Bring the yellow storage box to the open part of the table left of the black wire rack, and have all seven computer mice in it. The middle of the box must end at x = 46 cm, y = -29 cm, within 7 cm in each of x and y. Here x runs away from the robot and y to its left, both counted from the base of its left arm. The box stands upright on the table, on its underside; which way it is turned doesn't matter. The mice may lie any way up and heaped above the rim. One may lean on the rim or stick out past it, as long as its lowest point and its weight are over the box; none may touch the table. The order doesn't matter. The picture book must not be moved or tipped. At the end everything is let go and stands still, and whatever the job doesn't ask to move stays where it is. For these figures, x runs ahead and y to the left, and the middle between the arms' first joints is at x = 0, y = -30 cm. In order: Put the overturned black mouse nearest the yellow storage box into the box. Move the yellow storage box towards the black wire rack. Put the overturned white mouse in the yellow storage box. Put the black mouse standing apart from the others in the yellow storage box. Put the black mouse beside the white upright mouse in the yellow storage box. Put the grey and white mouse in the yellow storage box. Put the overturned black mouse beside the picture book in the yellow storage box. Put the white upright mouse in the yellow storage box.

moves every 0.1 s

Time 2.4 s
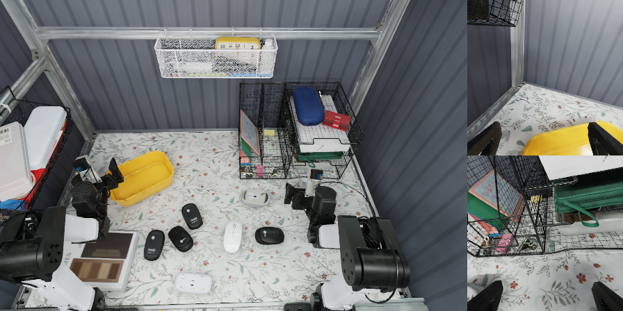C550 R564701381489539591599516505089 L393681389473505596595486528090

R481497496497498499500 L513505499490509505460
R463494492494496497500 L525510497480518511460
R440490487489494495500 L533511496472526516474
R432484485487494493500 L537510496469530518493
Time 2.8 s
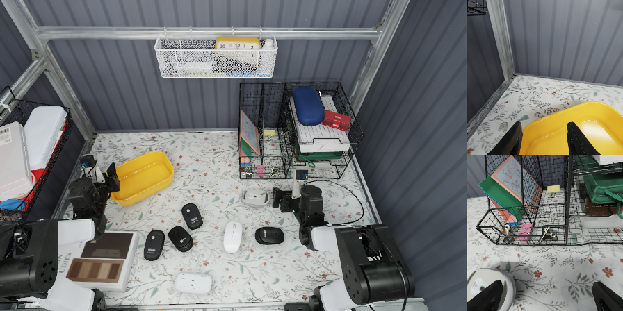C550 R549700378482545587598514513089 L399682389486519597599498515046

R431486485482495491500 L535517497465532519500
R435494482478496489500 L534527493461533520500
R437503478474496486500 L533532488459534520500
R439509475472495485500 L532531483459534519500
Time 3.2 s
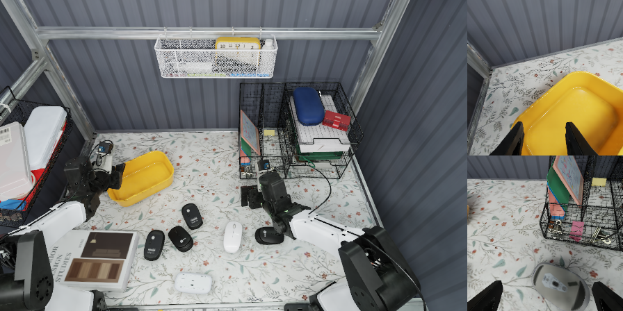C550 R520693374474560576596509525089 L408683390506548588597518483044

R439516473471495483500 L533530480459534519500
R440518472471494483500 L533534478457534519500
R439518471473494483500 L536536475456535519500
R438516471474493484500 L536533472457535519500
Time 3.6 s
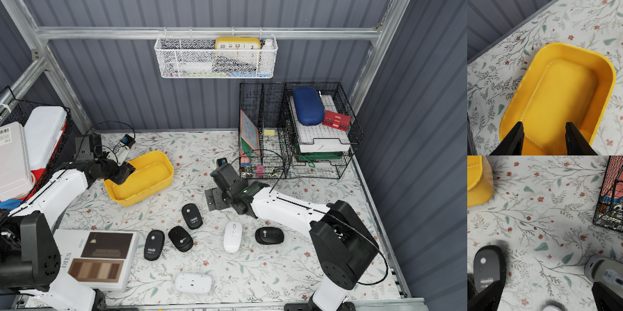C550 R494695369476580555593504536089 L417688391518577561582523447044

R443516472477494485500 L534530469459532518500
R448515473479495486500 L532527467461530518500
R460514475482497489500 L519521469471521513500
R469512477485498490500 L506515472480512508500
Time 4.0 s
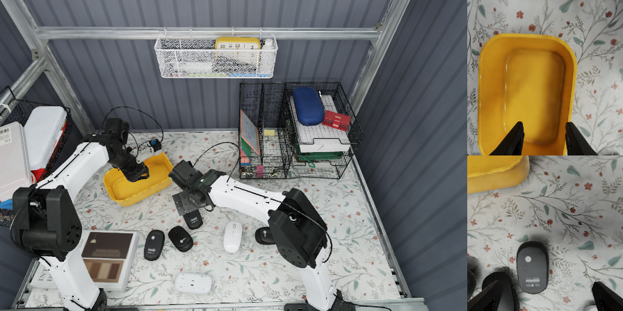C550 R473699364480590540590501543089 L428694387518594530561514422044

R487509482489500492500 L497509475487505505500
R499506487493501494500 L495503485492502503500
R507504491495501496500 L496501492495501501500
R506502494497501497500 L498500495497501501500
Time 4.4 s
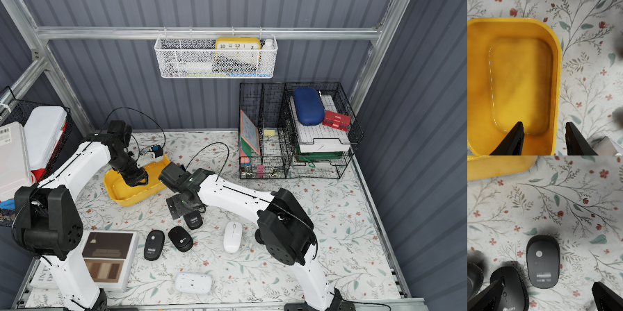C550 R470700361484593534590500543089 L428695383516596523558510419044

R504501495498501498500 L498500497
R503500496 L498502498
R502500497
R501499498
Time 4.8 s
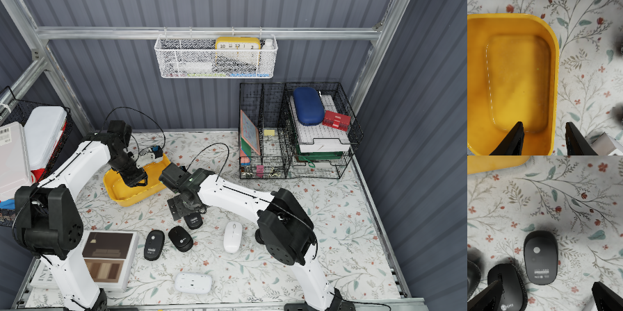C550 R472701360486593533591499542089 L427696382515597521557508418044

R499498499
R498498500
R497498500
R498498501
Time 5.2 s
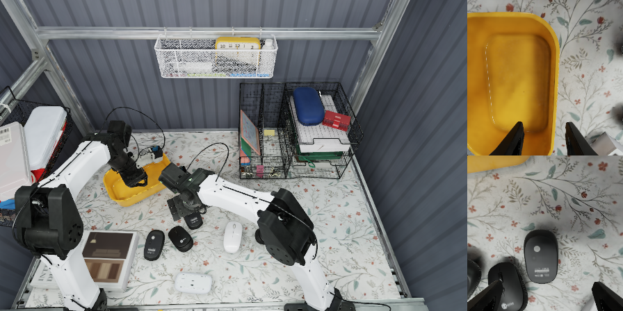C550 R472701360486593533591499542089 L427696382515597520557508419044

hold
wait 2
R499518503500497500493
R499537505500495500493
R499552506499495500500 L502516501501501499500
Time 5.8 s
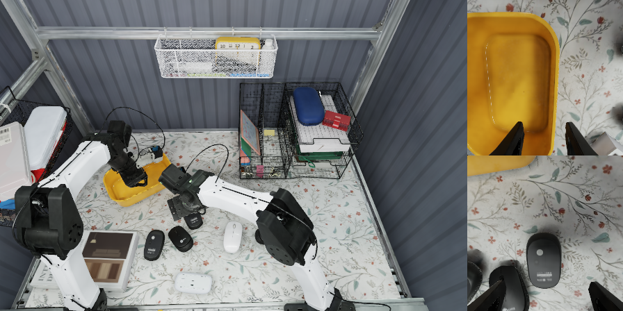C550 R470702360484593534590500543083 L427696382515597520557508419044

R501563505499495499500 L504533502
R501554507499496499500 L505547501500502499500
R500540509501497501500 L506552500
R499522509502498502500 L507543503
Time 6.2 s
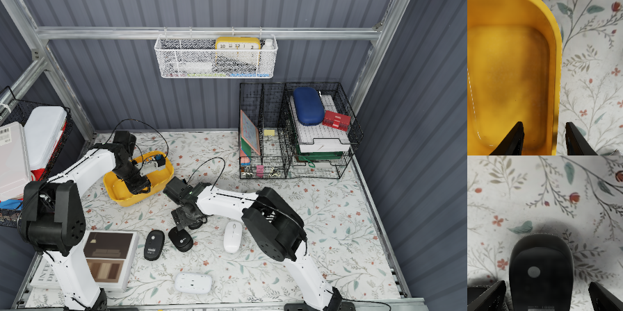C550 R471719360485594531589499546083 L427709382515597519557507418044

R500512507 L508533504502502499500
R502509504 L508518504503502499500
R505510502 L507510502
R507511501499499499495 L505507499501501499490
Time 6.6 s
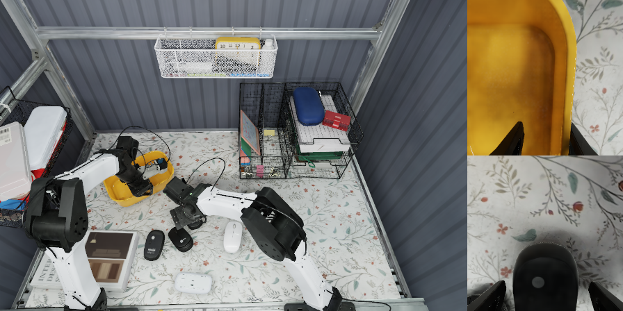C550 R469720361483593533588500547082 L428713384515596522557510419041

R508511501499499498495 L505507496499501499490
R507509500499499498460 L505507494498502499481
R504505501499499499460 L504506494498501499485
R502489500499500500460 L504504495498501499472
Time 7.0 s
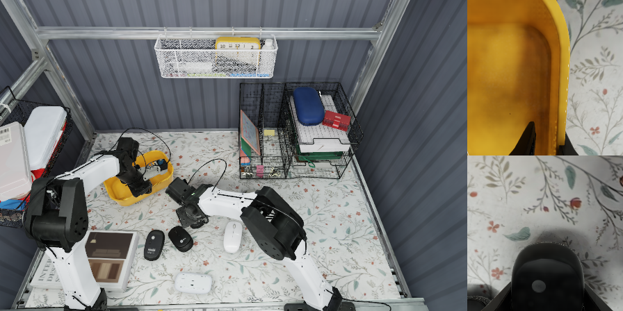C550 R470721362483593532588499547058 L428714384515596522557510418020

R501476499499500500460 L503502497499501499479
R506453500499501500460 L502489499500501499495
R509431500500501500460 L502478497
R527419504502503502490 L515465495499501499500
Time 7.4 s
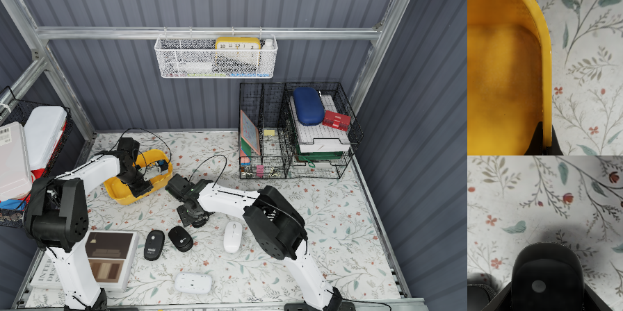C550 R473716361487595529588498547058 L428714383515597521556509417002

R545413507503505503490 L528454494500502499500
R567428507503508503490 L547458491501505499498
R581452505501509501490 L558465490503507499498
R586477500499508499490 L562473489504508499498
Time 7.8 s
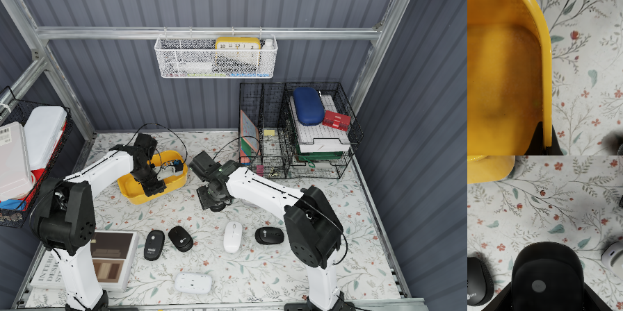C550 R494697365487594533593500538058 L445709378518597514547504412002

R582487500499507499490 L562477490505508500498
R572486501501506501490 L560478494506507500498
R564481505504504503490 L558480498506507500498
R549479506505502504490 L551485500505505500498
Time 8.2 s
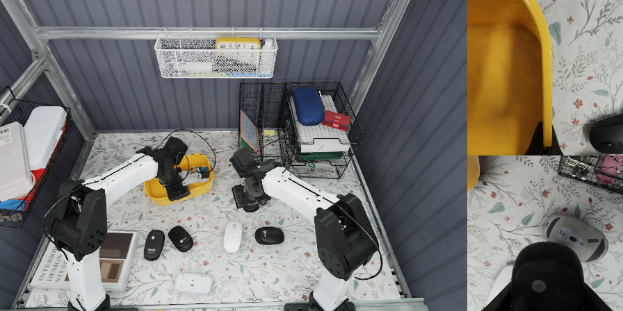C550 R520698366493595530596498528058 L467706373521597513534506406002

R539480506506500504490 L544491500504503500498
R519482504505498503490 L534493500503501501498
R505484502505497503490 L527491502503499501498
R496484501504497503490 L516489507504498500498
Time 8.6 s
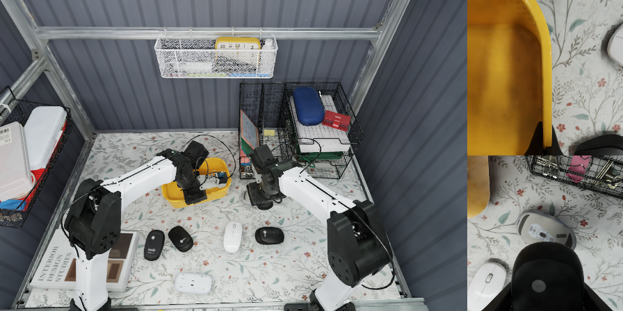C550 R529697367493595531596498527058 L479707370522597511528505404002

R495485501504498503490 L506488509504496500498
R496485500504499503490 L499488510504496500498
R496485501504499503490 L498488511504496501498
R497486501504500502490 L499488511505497500498
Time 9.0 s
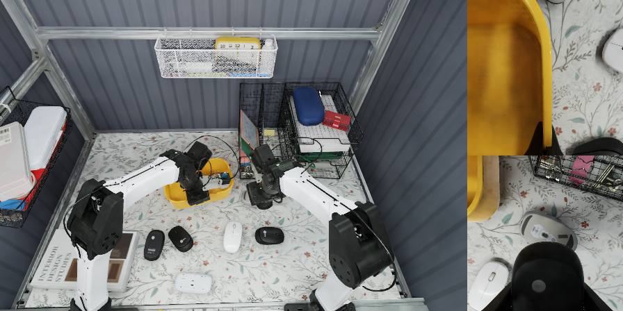C550 R529695367492594532596499528058 L481707369522597511528505404002

R497489501503500502490 L499488511505497500498
R498494501 L499490509504498500498
R498498501 L499492507503498500498
R498499501 L500494505
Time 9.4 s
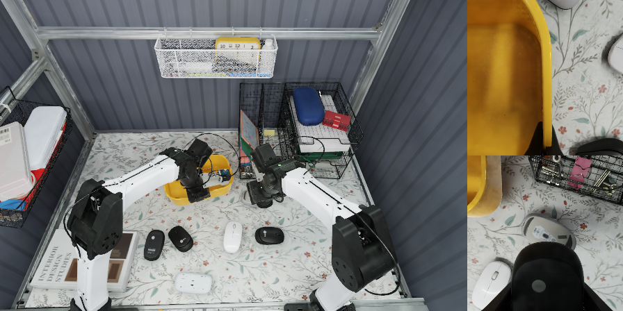C550 R529694367491594534596500528058 L481705371521597515530508405002

R498499501 L499497502
R499498501 L499498501
hold
hold
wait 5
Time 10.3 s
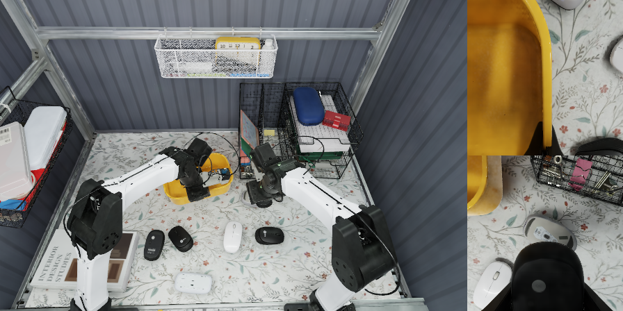C550 R528693367490594534596500528058 L480704372521597515530509405002

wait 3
L500510500
L500520500
L500528500
L499534498
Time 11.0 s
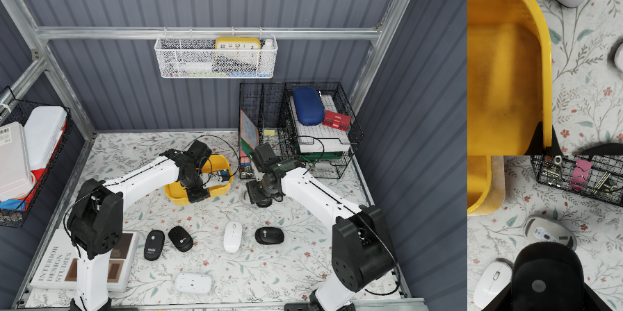C550 R528693367490594534596500528058 L480707372521596516530509405002

L500534499
L501533500
L500530500
L500527499
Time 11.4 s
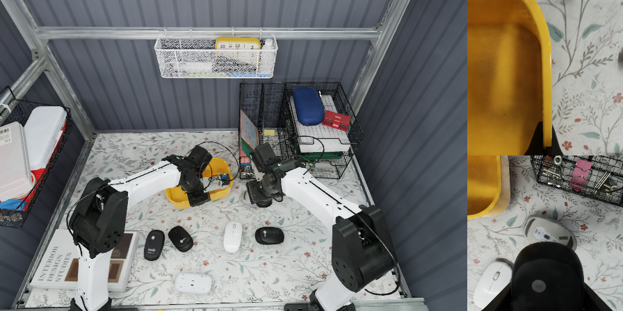C550 R528693367490594534596500528058 L480712372521596517531510405002

L499521498499501500534
L499518497499501500534
L498499495498501501522
L498481493497501502500
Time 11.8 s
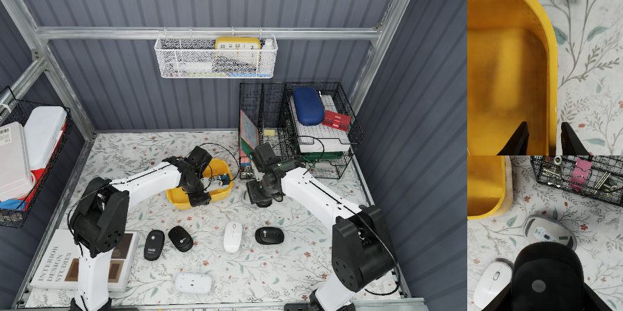C550 R528693367490594534596500528058 L481713374522596519531511406035

L497458483497503501540
L497439474497505500540
L494452444496510498534
L493472420495514497515
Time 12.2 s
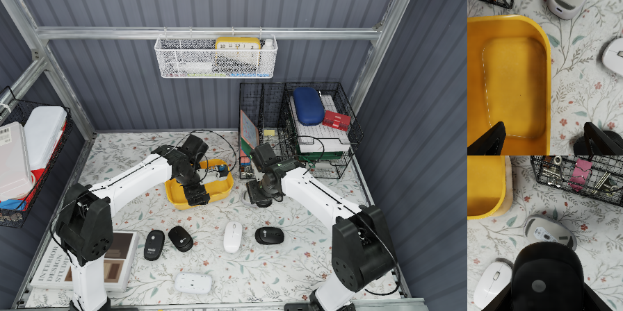C550 R528693367490594534596500528058 L479696368525595520529512405085

L493499399492519497507
L496515396491522497500
L498517403492522495500
L500514408494521494500
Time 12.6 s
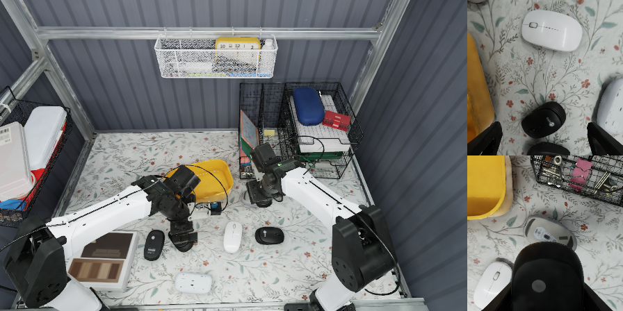C550 R528693367490594534596500528058 L476697336529595508510505401088

L501510414495519493500
L501509417495517494500
L500510431495513495500
L498511442494509497500
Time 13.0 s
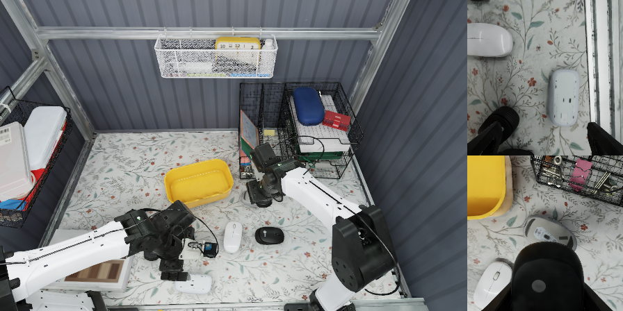C550 R528693367490594534596500528058 L476697312536593500491504400088

L498511464495504499500
L499510480495501500500
L499509490496500500500
L498509492496500501500
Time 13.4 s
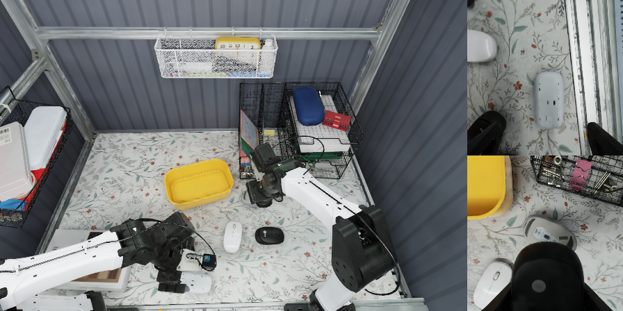C550 R528693367490594534596500528058 L476697307537593498489503401088

L498510491496500501500
L497510491496500501500
L497509492497501501500
L499505495
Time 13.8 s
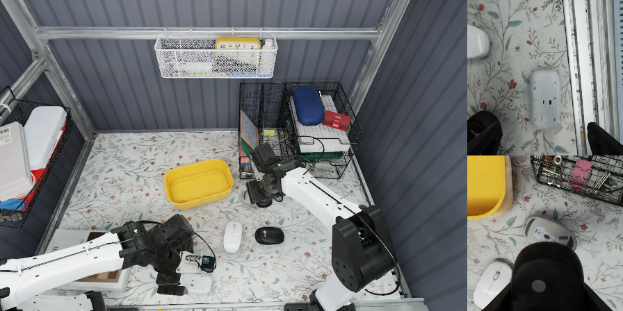C550 R528693367490594534596500528058 L475700305536593496490500401088

L501501498
hold
hold
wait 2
R484501511501500499490 L501519499
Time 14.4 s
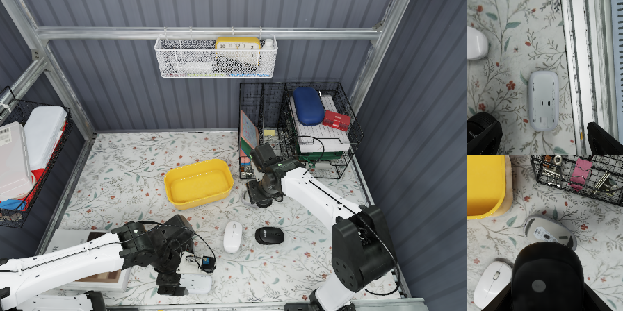C550 R528693367490594534596500528058 L476700305537593496489500401088

R467502522502501498490 L502537499499501501500
R447506537503502496490 L502551499
R438514544502504493490 L506551502
R438517546502506491490 L511538506502501497500
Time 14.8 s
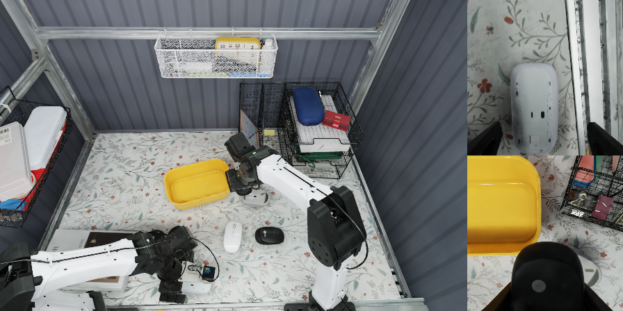C550 R509692379490592538596498530058 L473716303532595492489495401088

R441516546503508490490 L514527507503501496500
R453528540503508490490 L513513507504501495500
R464542535502507490490 L510505505503501496500
R489562520499506490490 L506501504502501497495
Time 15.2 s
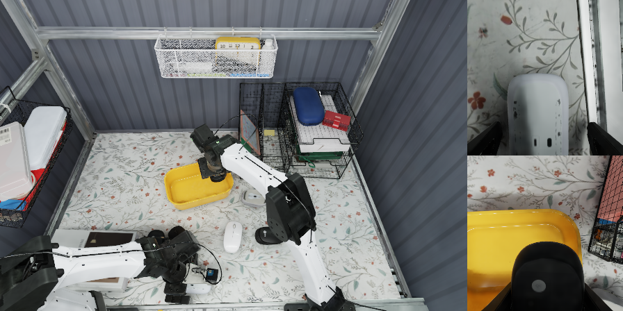C550 R489697394494590543597494525058 L476721304535594494489498401087

R505573511498505491490 L503501503501500499495
R513569504498504493490 L501502501501500500488
R510561506500502496490 L499503501500500501491
R507550509502502497490 L498502500500500501460
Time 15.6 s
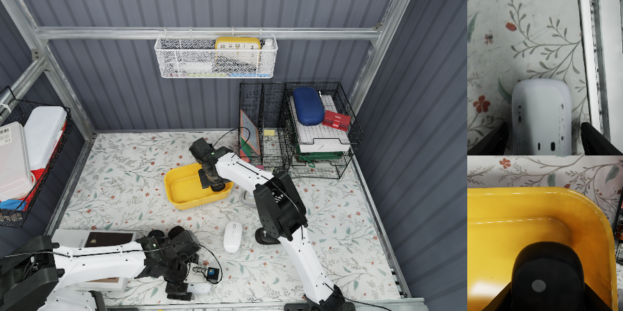C550 R490713394499592540597490524058 L477721304536593494489498401067

R508544509502502497490 L498501500500500501460
R508533507501502497514 L498486500500500500460
R508526505501501497512 L499472501500500500460
R507505501500501496511 L498449506501497500460
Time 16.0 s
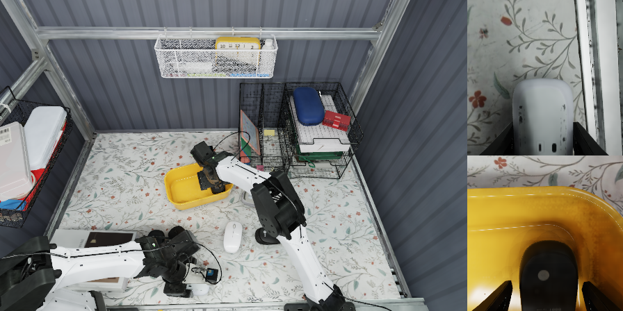C550 R489716396497590543597492523070 L476719304534594493488497401056

R507489498499501495500 L501428514502495499460
R506463493498501495500 L496430534503480499490
R504439492499501496500 L485443551502465502490
R523444472499489497519 L476469561501453505490
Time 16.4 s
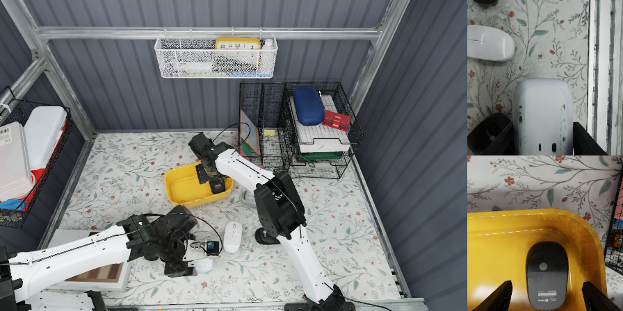C550 R489705396497590543597492523074 L478698315539592504508501400056

R542457451498476497519 L475483564501449506490
R559481434496461496510 L480492565502447506490
R556495441498452500500 L482495568503445505490
R550507451499447502500 L484493569505444504490
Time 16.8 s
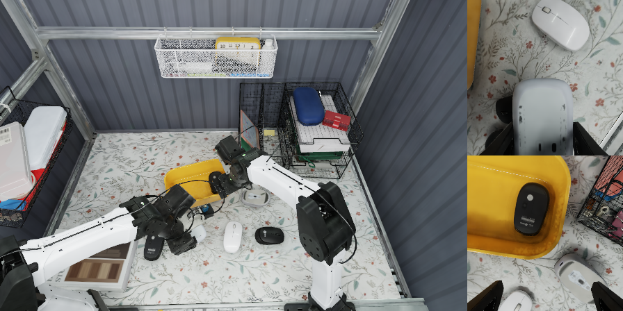C550 R509695375487593535585492552088 L473698333526595520554503416056

R543513451498442503500 L485491570507443503490
R539513448498439503500 L485490571508443503490
R541511443497437503500 L483490571508442503490
R542511439497440502500 L479491572507442504490
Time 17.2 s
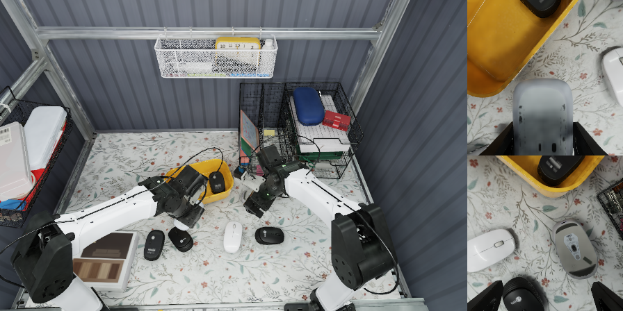C550 R526697362470593522549495587088 L471698354508594532589508455056

R543512435495443501500 L476491571506441505490
R536514437494453501500 L474492571505443506490
R530514441493461501500 L472493568503446507490
R516512455494473501500 L471494556502455508490
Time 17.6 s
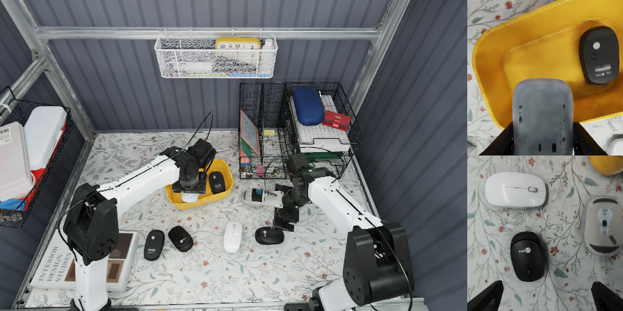C550 R538698349466594508511496599088 L469698379489594533599510506056

R506510468494482502500 L470495544501463508490
R500509478494489502500 L473495520500476508490
R499509482494494502500 L477494505499486507490
R500509483493496502500 L481494496499492507490
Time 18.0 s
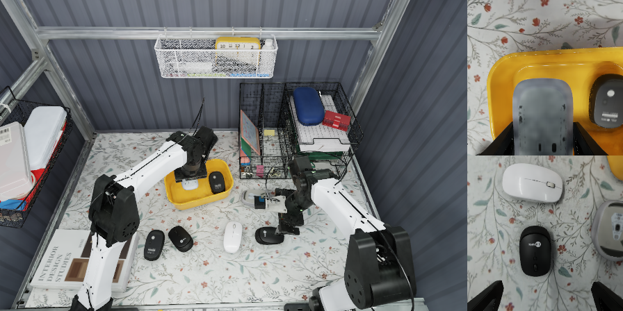C550 R539698347465593505501495600088 L466698387480593529595512528056

R500509483493497502500 L485493498500495506490
R500508485494498501500 L487492502502496506490
R500506490495499501500 L488492503502496505490
R500503495 L490494504502497504490
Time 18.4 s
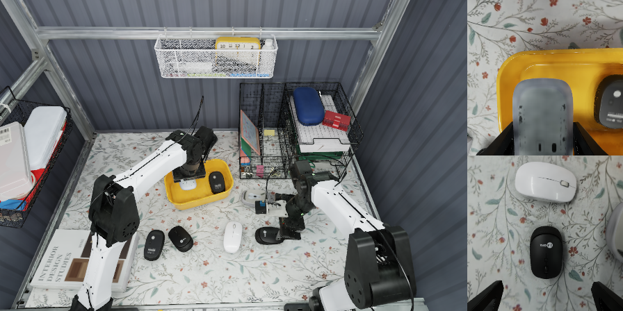C550 R539699343463593500499500600088 L464697386476593529594514531056

R500501499 L492497502501498503490
R500502500 L495501501
L498502500
L500502500
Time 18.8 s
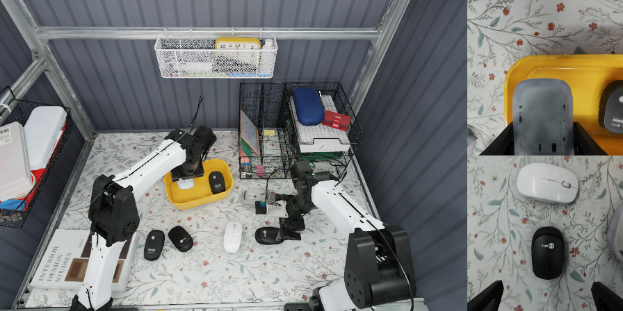C550 R539700342463593499498501600088 L462696387474592529593517532056

hold
hold
hold
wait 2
R497518502501500499500 L497517499
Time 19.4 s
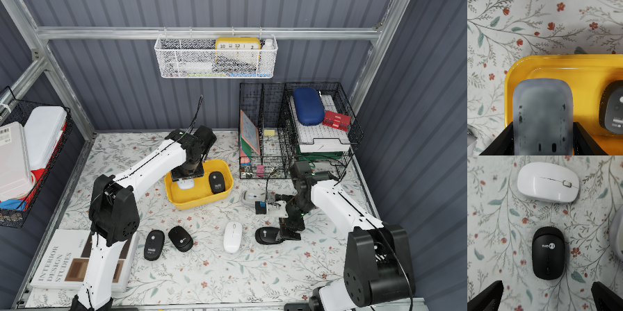C550 R539700342463593498498501600088 L462697387473592529593517532056

R494536504501499499500 L494535497500499500490
R492550505 L490548496
R490551509503498499500 L491544500503498498490
R489539514506499500500 L495533506506498496490
